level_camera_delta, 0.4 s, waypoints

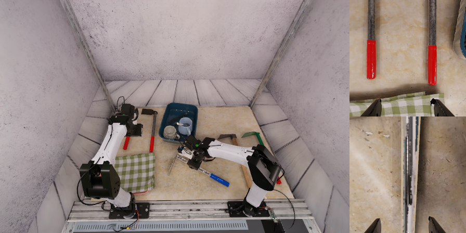R 103 842 368, -15 98 9, 49 0 87, 50. L -233 707 496, 0 91 41, 100 1 0, 60. Camera 896, -1 75 66, 100 1 0

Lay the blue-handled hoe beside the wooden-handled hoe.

R498541501498502498499 L500500500500500500501
